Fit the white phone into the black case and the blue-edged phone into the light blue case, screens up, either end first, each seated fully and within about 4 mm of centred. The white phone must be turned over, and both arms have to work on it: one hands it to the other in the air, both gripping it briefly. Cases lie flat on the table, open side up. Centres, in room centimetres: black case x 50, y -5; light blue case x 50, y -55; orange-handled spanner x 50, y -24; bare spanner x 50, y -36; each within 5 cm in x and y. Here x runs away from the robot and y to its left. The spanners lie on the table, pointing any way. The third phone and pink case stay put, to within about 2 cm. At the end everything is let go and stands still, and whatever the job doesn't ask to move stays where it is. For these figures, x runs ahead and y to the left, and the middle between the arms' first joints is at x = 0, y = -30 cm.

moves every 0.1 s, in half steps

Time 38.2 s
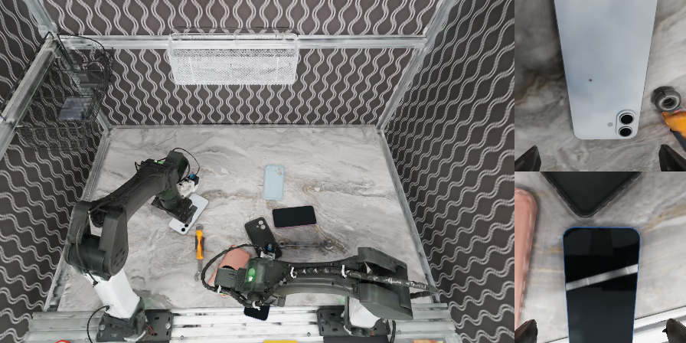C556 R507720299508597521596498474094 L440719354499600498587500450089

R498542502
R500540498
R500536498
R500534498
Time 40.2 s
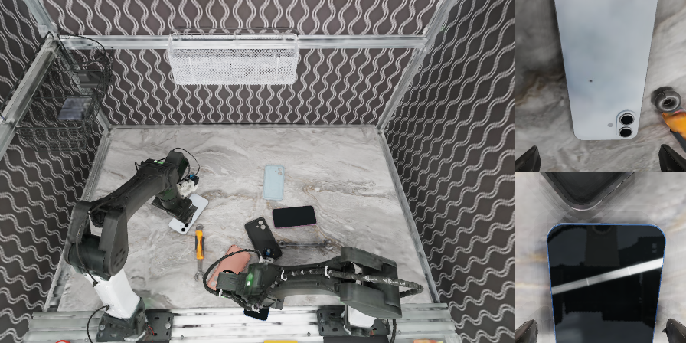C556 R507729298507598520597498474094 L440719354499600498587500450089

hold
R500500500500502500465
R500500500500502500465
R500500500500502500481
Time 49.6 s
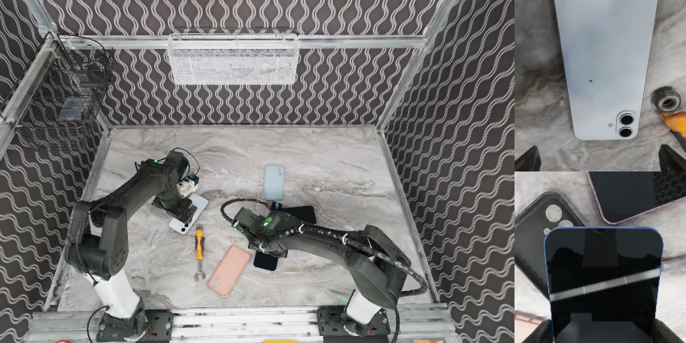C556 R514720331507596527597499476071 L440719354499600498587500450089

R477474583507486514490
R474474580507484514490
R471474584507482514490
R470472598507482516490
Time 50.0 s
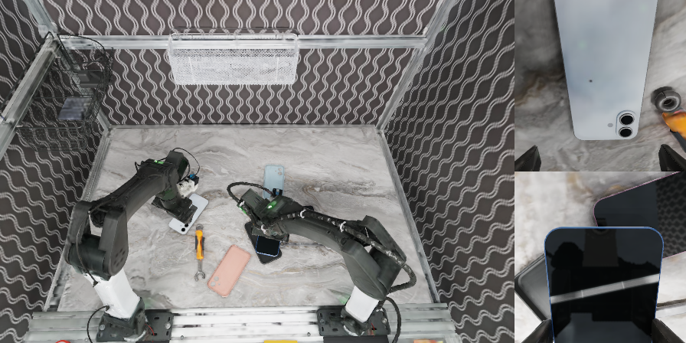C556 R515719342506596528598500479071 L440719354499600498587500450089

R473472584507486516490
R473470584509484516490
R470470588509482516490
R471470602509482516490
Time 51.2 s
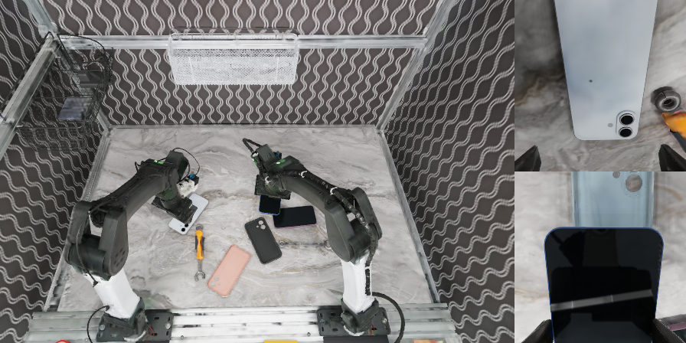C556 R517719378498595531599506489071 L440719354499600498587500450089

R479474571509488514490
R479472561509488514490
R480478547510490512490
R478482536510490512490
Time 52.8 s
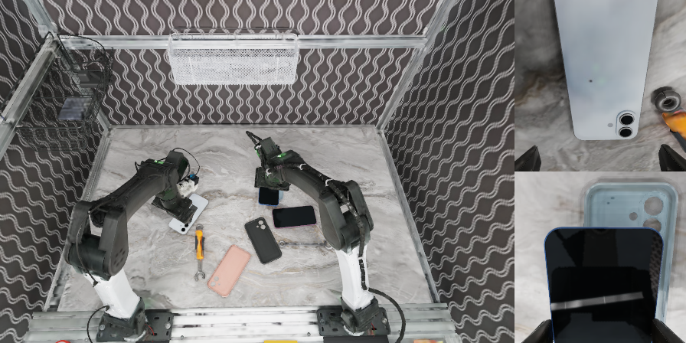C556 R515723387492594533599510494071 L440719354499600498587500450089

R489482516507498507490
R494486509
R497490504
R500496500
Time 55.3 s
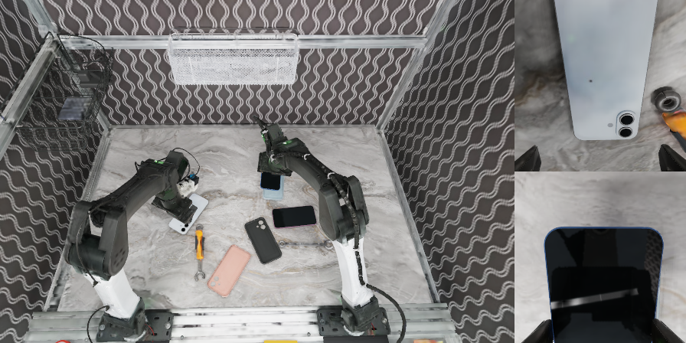C556 R518719401490592539599513493071 L440719354499600498587500450089

R505540497
R505540497
R505542497
R505544495494500499490
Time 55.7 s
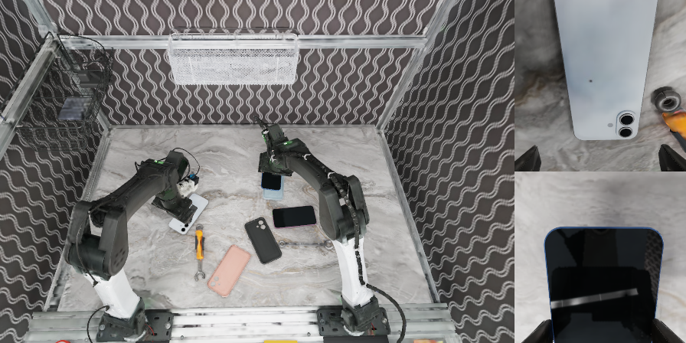C556 R519720401490592539599513493071 L440719354499600498587500450089

R505544495
R506544493494500499490
R503540495494500499490
R501536494
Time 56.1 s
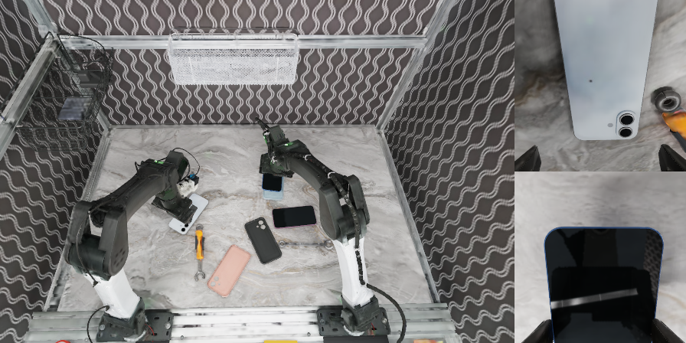C556 R519721401490592539599513493071 L440719354499600498587500450089

R499532496
R501532494
R501532494494498499490
R501532494494498499490
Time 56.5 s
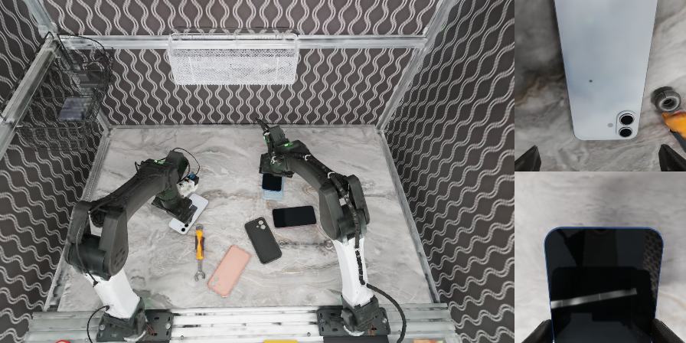C556 R519722401490592539599514493071 L440719354499600498587500450089

R501530494
R501526494
R501514496
hold
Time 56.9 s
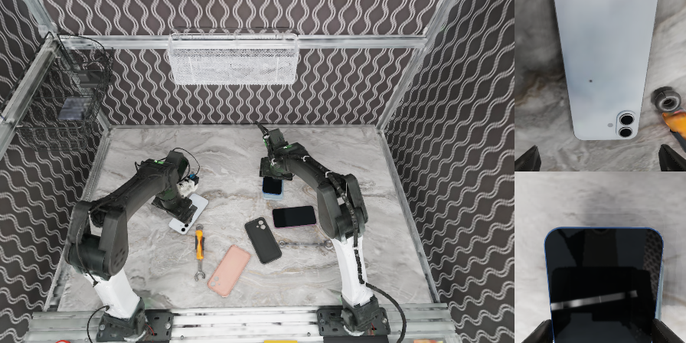C556 R520726400491593536599513493071 L440719354499600498587500450089

R498496502
R500496502
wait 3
R504498501500502498490
R508500500499502496490
R513500495497502493490
R518504491496502489490
R522506482493504484490
R526508475491504482490
R527510467490504478490
R529512459487506473490
R531512455486506471490
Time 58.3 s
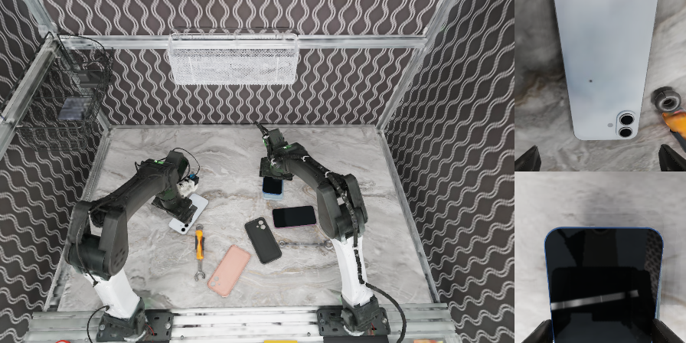C556 R520726400493593536599511492071 L440719354499600498587500450089

R532514451486506469490
R529516447483504472490
R520514453484502480490
R514510460484502487490
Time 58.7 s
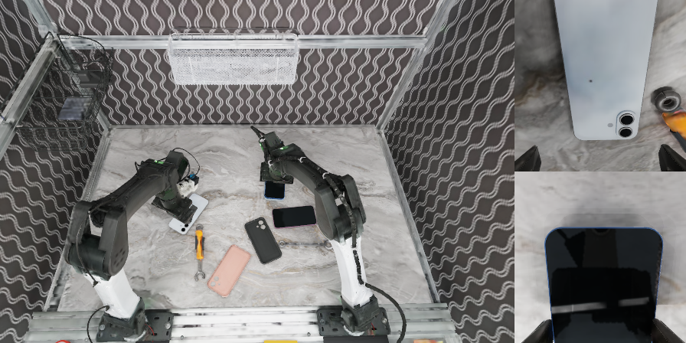C556 R522727395501595531600502492071 L440719354499600498587500450089

R511510464486504489490
R511508466487504491490
R507508465487504491490
R506506469489504494490
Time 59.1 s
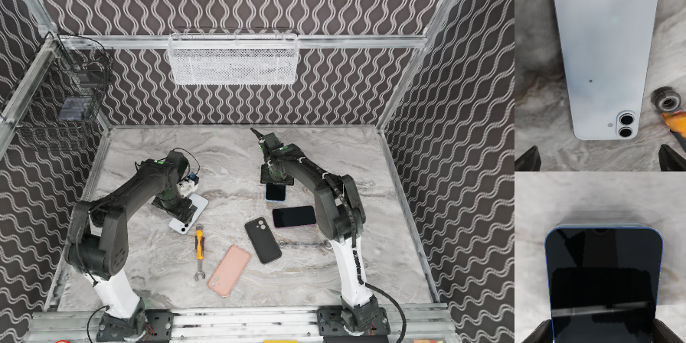C556 R522728393502596529600500492071 L440719354499600498587500450089

R506506473489504494490
R507506475491504494490
R507504477491504494490
R506504479493504494490
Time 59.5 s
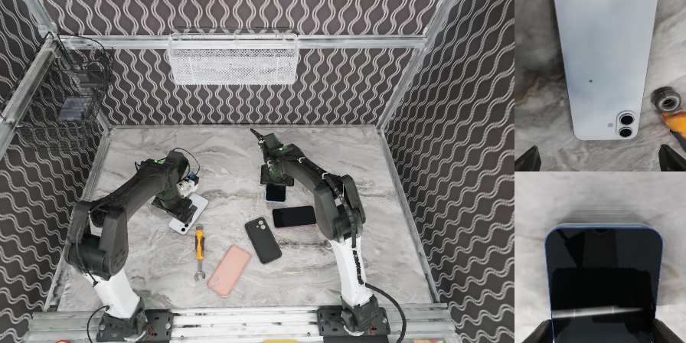C556 R523728392503596527600500492071 L440719354499600498587500450089

R506504479493504494490
R506504481493502494490
R505502487495502495490
R506502493
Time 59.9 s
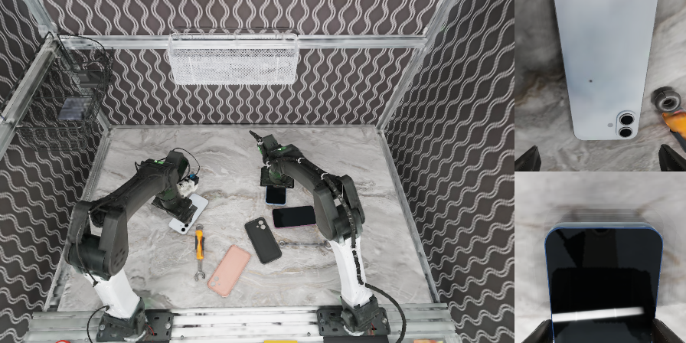C556 R523728390504597525600498491071 L440719354499600498587500450089

R504500499
R504500499
R504500499
R504500499
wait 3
R502500500500500500514
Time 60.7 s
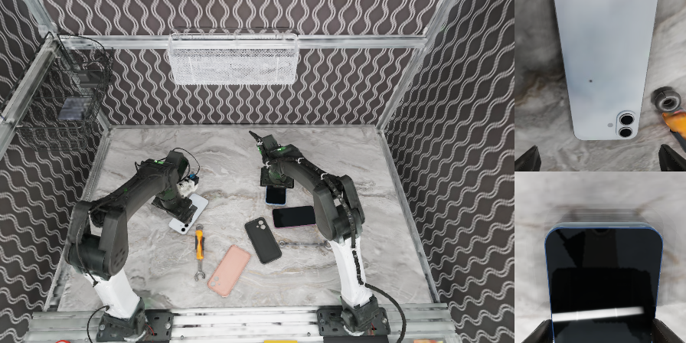C556 R523728390505597525600497491072 L440719354499600498587500450089

R502500500500500500512
R500500500500500500509
R494502501
R494502501
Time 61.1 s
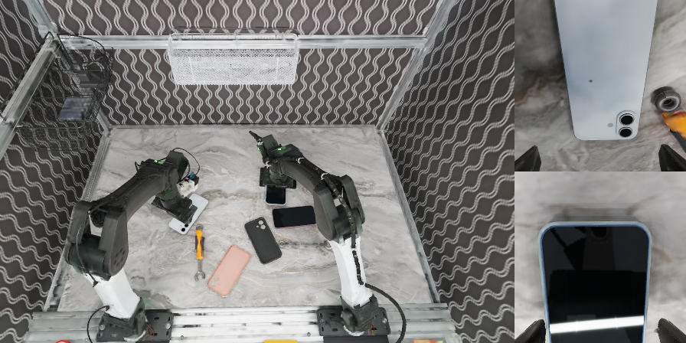C556 R524728390507597524599496490082 L440719354499600498587500450089

R494502501
R494496501502498502509
R494494501502498502509
R494486501501498504506
R489480502
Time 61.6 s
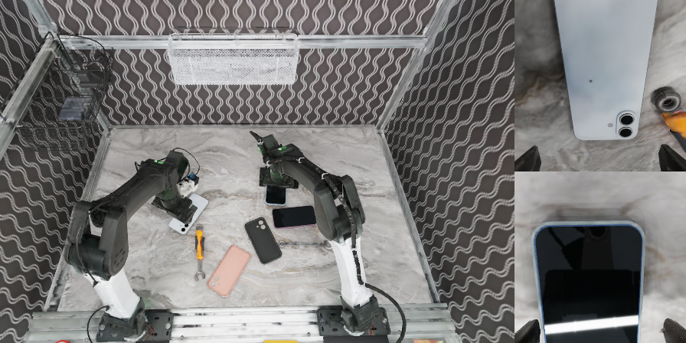C556 R525728389508597524599494490090 L440719354499600498587500450089

R487482502
R487482502
R489482504
R489482506503498505500
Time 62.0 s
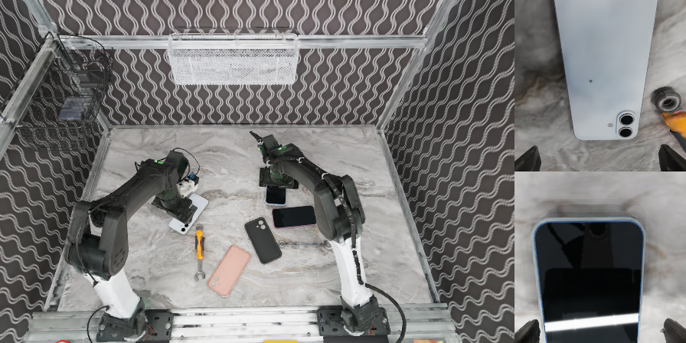C556 R525728389508597523599495490090 L440719354499600498587500450089

R489482506503498505500
R491482506
R493488505
R498492502
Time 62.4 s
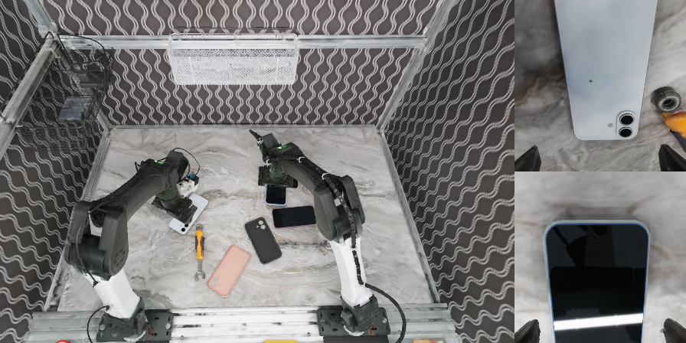C556 R523727389506597523599496490090 L440719354499600498587500450089

R497490504
R499492504
R500492502
R500494502
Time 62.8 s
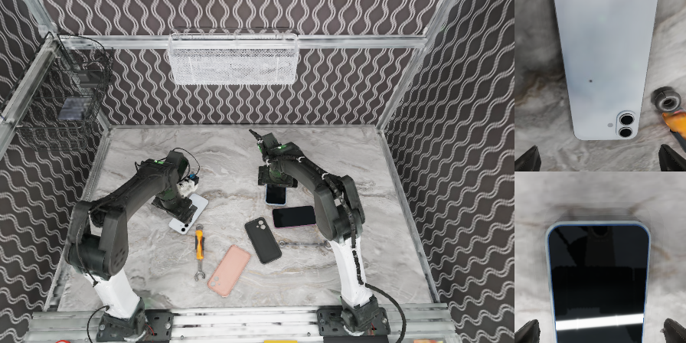C556 R523726389506597524599497490090 L440719354499600498587500450089

R500494502
R500496502
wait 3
R498506502
R498512502502500502500
R495516503
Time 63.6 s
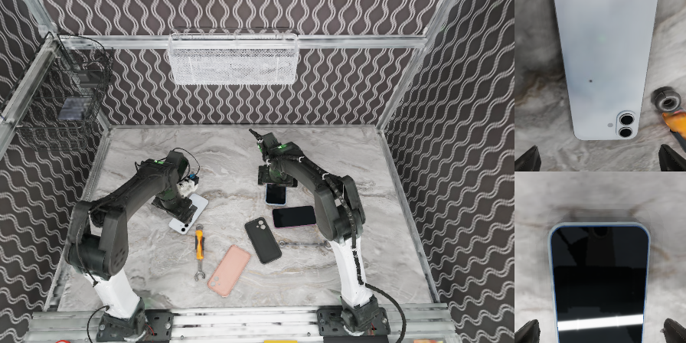C556 R523726390505597524599497490090 L440719354499600498587500450089

R496524501
R498530498
R501532496
R501532494
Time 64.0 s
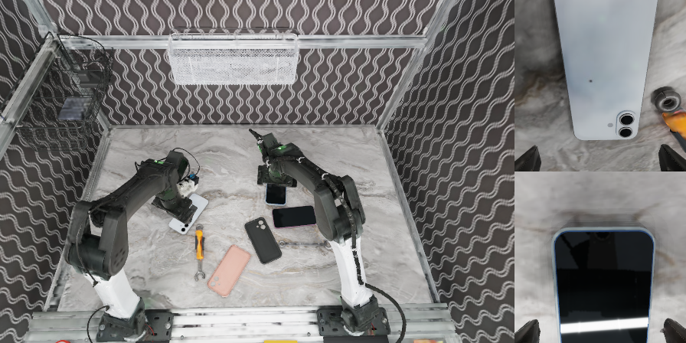C556 R522727391504596526600498490090 L440719354499600498587500450089

R501532494
R501532494
R502530492
R502528492
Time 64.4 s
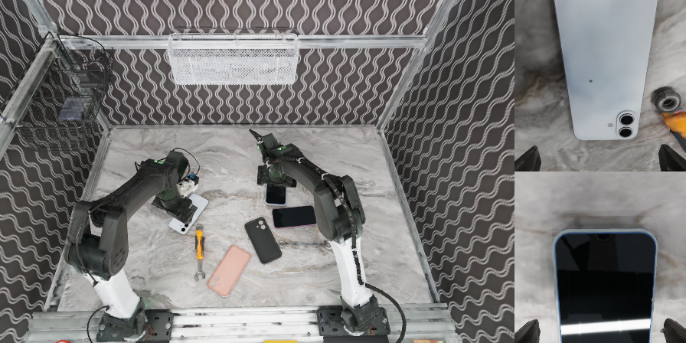C556 R522727391504596527600499490090 L440719354499600498587500450089

R504528493
R504528493
R504528491
R504526493
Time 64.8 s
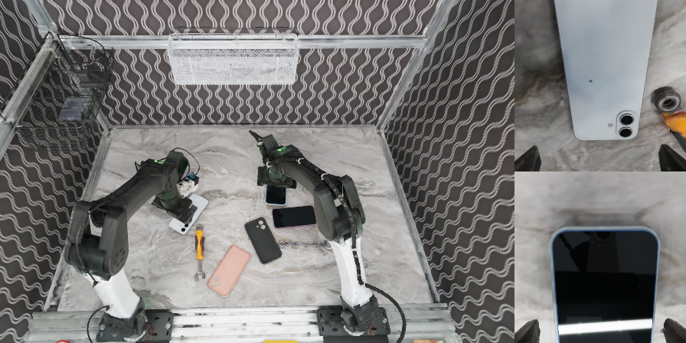C556 R522729390504596526600498490090 L440719354499600498587500450089

R503520496
R500514500
R500512498
R502514498
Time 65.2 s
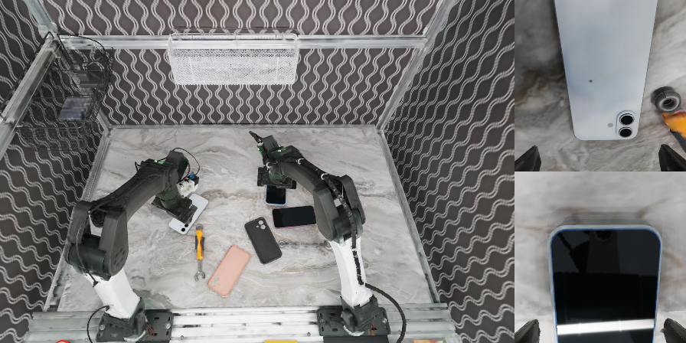C556 R522729390504596526600499490090 L440719354499600498587500450089

R503514496
R503512496
R503510496
R502504498
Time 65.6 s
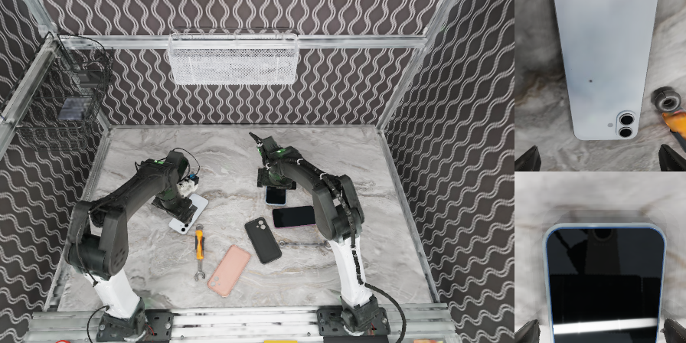C556 R522730390504597525600498490090 L440719354499600498587500450089

hold
hold
hold
R500500498500498500474
R500500498500500500474
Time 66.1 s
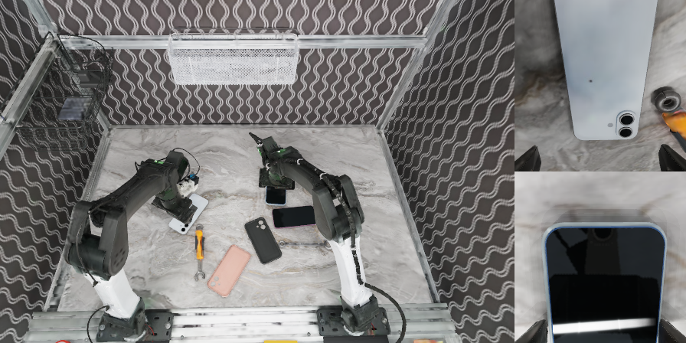C556 R523731390504597525600498490078 L440719354499600498587500450089

R500500498500500500485
R500500498500500502488
R500500500500500502488
R498500498500500502488
R498488498
R498476498
R500456498
R500436500
R526424511
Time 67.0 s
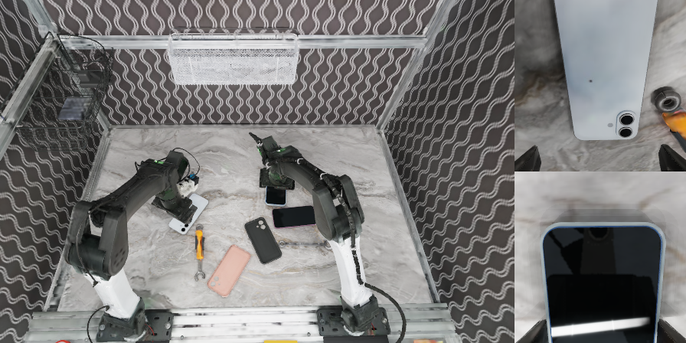C556 R523730389504597523600498491077 L440719354499600498587500450089

R550418526
R552424533506502501490
R571430543508502500490
R574434548512502500490
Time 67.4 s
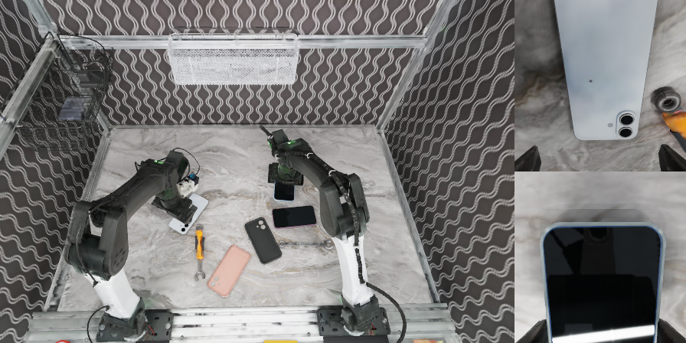C556 R531726391505598519599497489077 L440719354499600498587500450089

R578440550512500502490
R559444542512498502490
R558444546512498502490
R560446549514496501490
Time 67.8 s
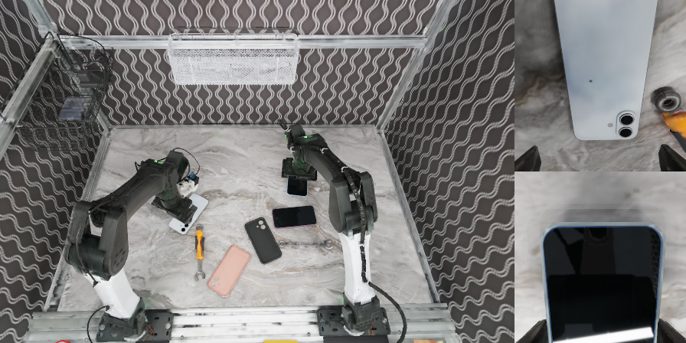C556 R543725396505598519599497487077 L440719354499600498587500450089

R567450554514498501490
R556458546512498500490
R545478540510498500490
R528498532508496500490
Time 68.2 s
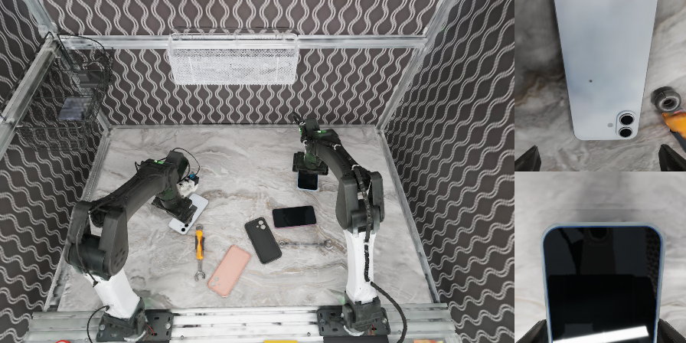C556 R552723400505598521599498486077 L440719354499600498587500450089

R519512528506496499490
R515514527508498500490
R515510526508498502490
R519504526510500500490
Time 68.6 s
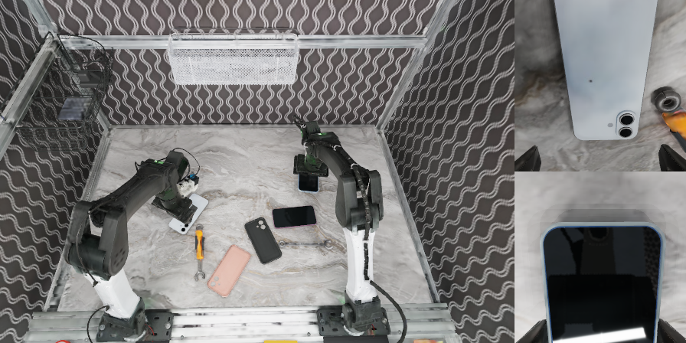C556 R553728401505598520599498487077 L440719354499600498587500450089

R515496526510500500490
R510498522510500500490
R506500520508500500490
R504502519508500500490
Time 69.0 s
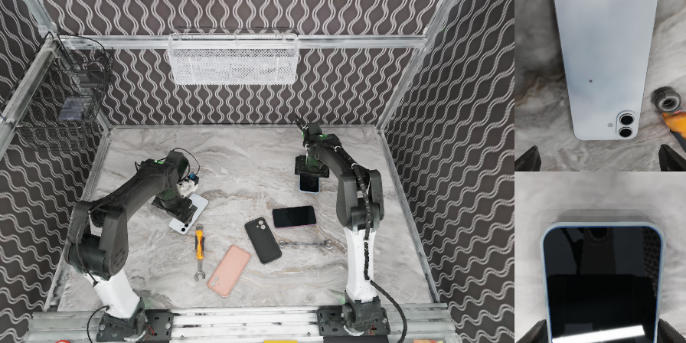C556 R554730402505598521599498487077 L440719354499600498587500450089

R506504520508500500490
R505502517506500499490
R505500515
R505498515
R505500513
R505500513
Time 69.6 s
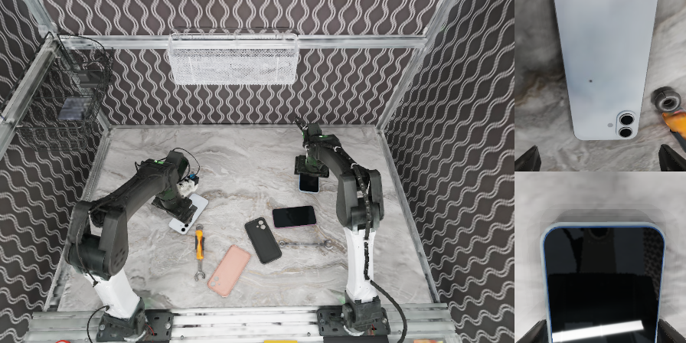C556 R554730402504597523599499487077 L440719354499600498587500450089

R505500513
R505498513
R506498509
R506498509
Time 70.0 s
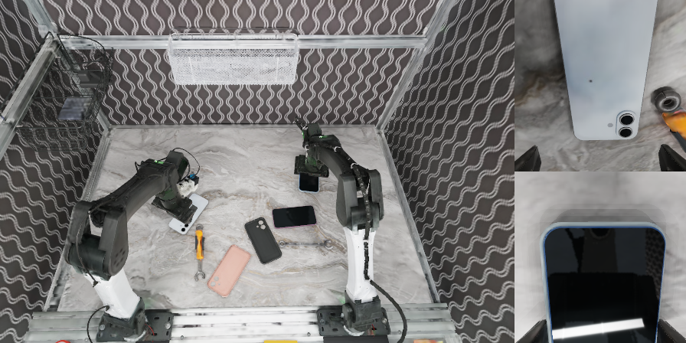C556 R554730403504597523599499487077 L440719354499600498587500450089

R504496509
R505496507
R505496505
R505496505
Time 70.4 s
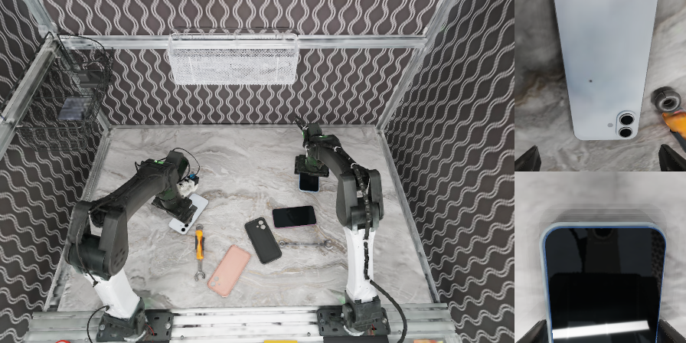C556 R554731403504597524599499487077 L440719354499600498587500450089

R503496505
R503496505
R504496503
R502496502
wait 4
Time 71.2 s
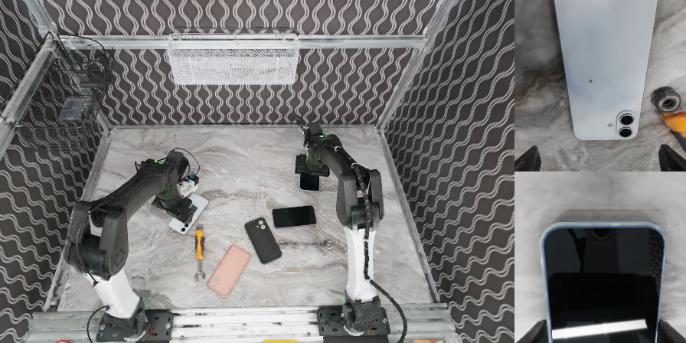C556 R555730404505597524599498487077 L440719354499600498587500450089

hold
R496498497
R496498497
R496498497
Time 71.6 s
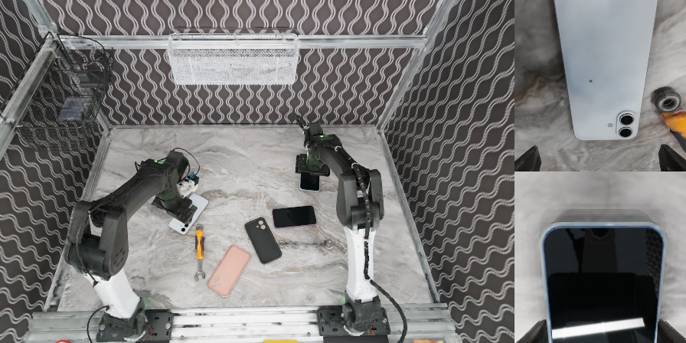C556 R555730404505597525599498487077 L440719354499600498587500450089

R496498497500498502514
R496498497500498502514
R496498497500498502512
R497500495
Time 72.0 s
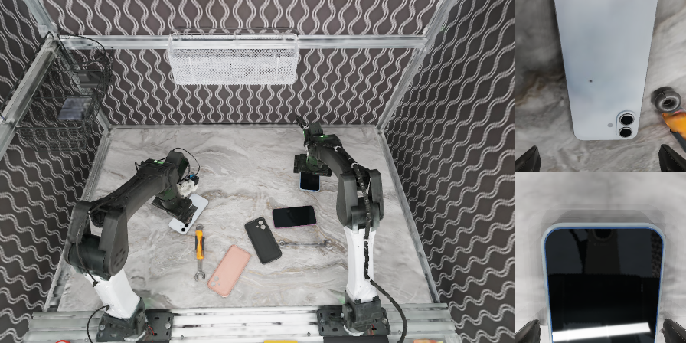C556 R555730404505597525599498487089 L440719354499600498587500450089

R497500495
R497500495
R497488495
R497476495
R497456493
R497434493
R497428477504486503500
R494430458507472506500
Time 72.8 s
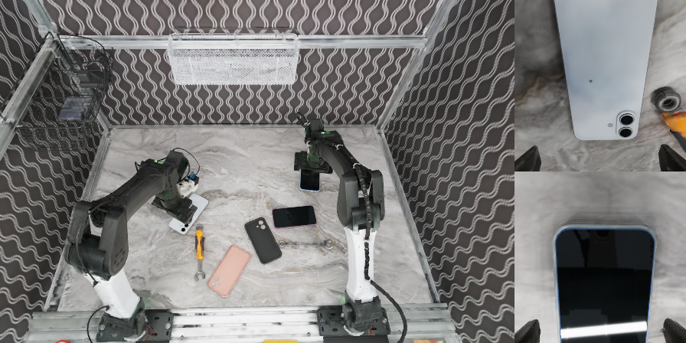C556 R555725403504597525599498490090 L440719354499600498587500450089

R495446434509460508494
R493464431512452511494
R490480439516446511493
R487488444518444514500
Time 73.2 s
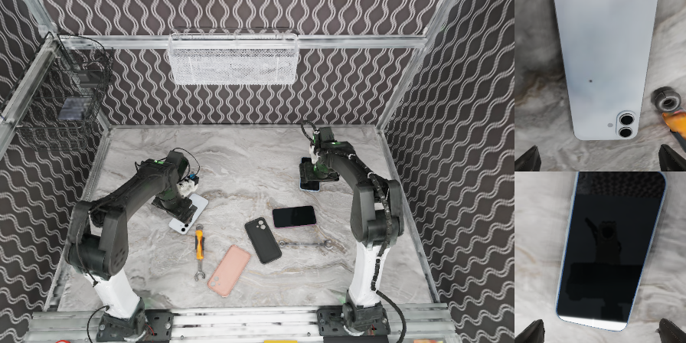C556 R556721391496596526600502508084 L440719354499600498587500450089

R482488447520442514494
R480484447520440514500
R480480447522440515494
R479482445521440517500
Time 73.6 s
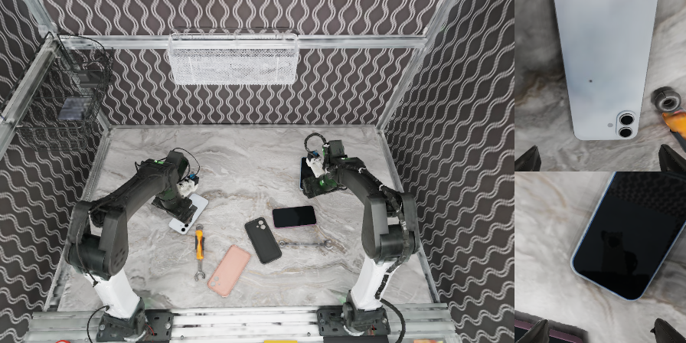C556 R555721379481594528592507537076 L440719354499600498587500450089

R479486441519440516495
R478488438519438516500
R479490434517438516494
R477490432517438516500
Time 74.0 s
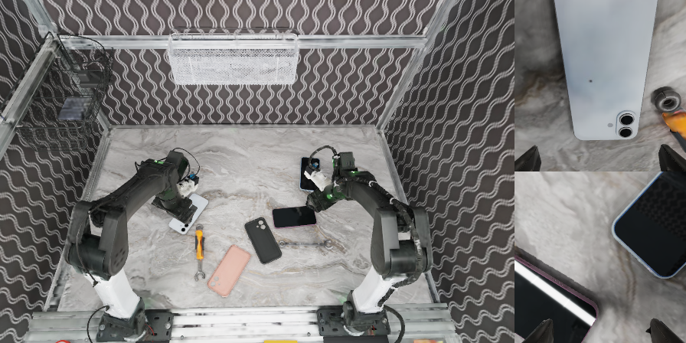C556 R554721369468591527578509561070 L440719354499600498587500450089

R478490428517438516494
R476492426517438518500
R477494422515438517495
R477494420513438517500
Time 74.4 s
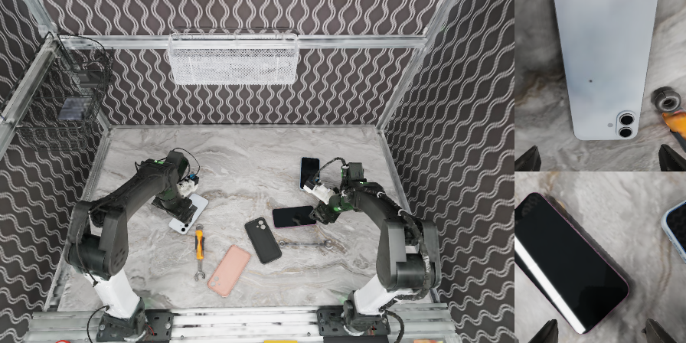C556 R553721360456586524558507581063 L440719354499600498587500450089

R477496414511438518494
R476498407509438518500
R479498424503454515500
R478496426501458515500
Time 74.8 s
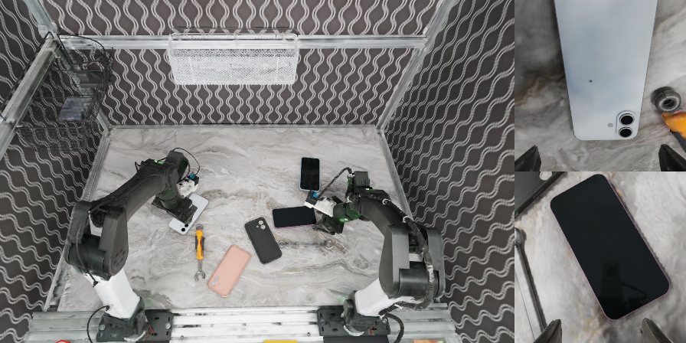C556 R553721351447583517535503594059 L440719354499600498587500450089

R479496431501460515500
R482498429499462516500
R482498439495472513500
R483498443495476513493
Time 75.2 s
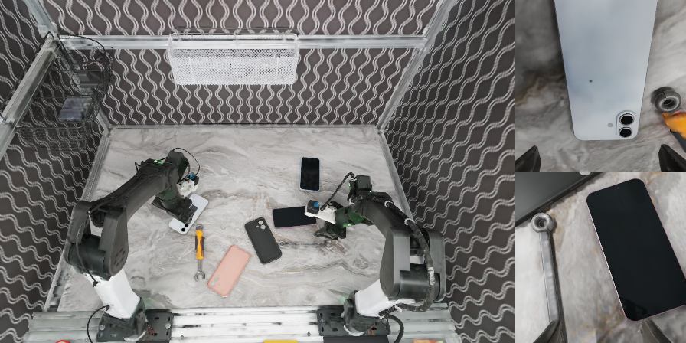C556 R552721346443581512521500598059 L440719354499600498587500450089

R482496445493478513493
R484496446493480513500
R484496446491482513500
R484498446491484513500
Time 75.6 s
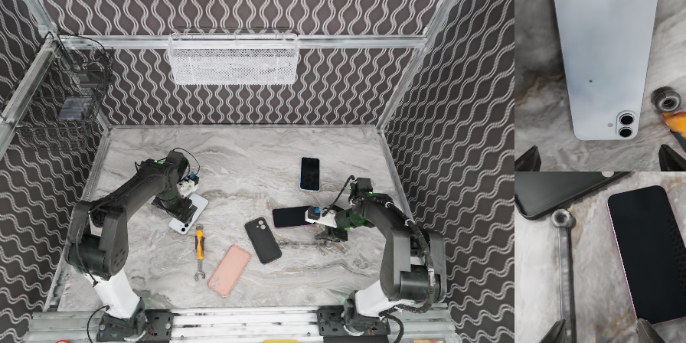C556 R552721343441580509511497599052 L440719354499600498587500450089

R484498448491484513500
R486496448491486513500
R486496456489490512500
R486494460487494512500
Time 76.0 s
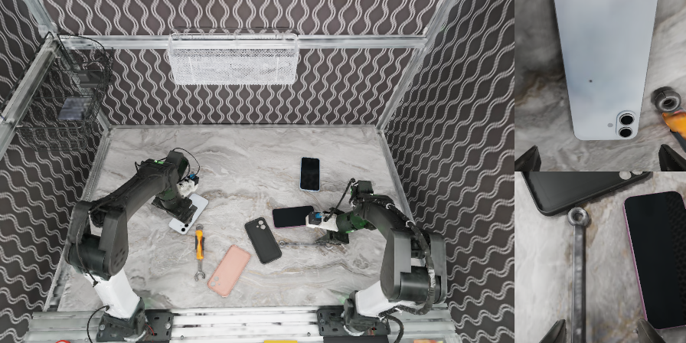C556 R552721340440580506504495600052 L440719354499600498587500450089

R485494464487496512500
R486496467485498511500
R486496469486500509500
R486496469486500509500
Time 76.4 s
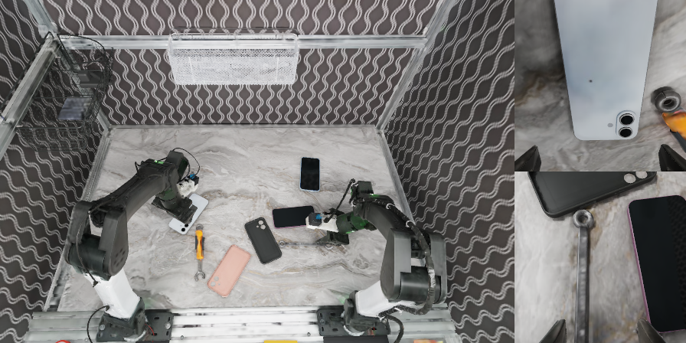C556 R551720339439579505502496600052 L440719354499600498587500450089

R489498471486502507500
R492498480491502506500
R494496489495502503500
R497498495
